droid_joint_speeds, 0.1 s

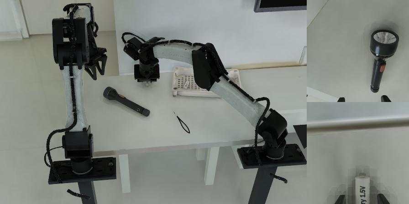R joints 45 159 147 -59 21 44, 464 68 17, 47 -3 -88, -6 -100 0, 33. L joints -3 116 104 -87 11 -50, 349 260 140, -15 -19 -97, 75 -66 1, 37. Camera -741 151 876, 77 -7 -63, -9 -100 0

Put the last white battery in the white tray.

[0.00, 0.00, 0.00, 0.00, 0.00, 0.00, 0.66, 0.00, 0.00, 0.00, 0.00, 0.00, 0.00, 0.61]
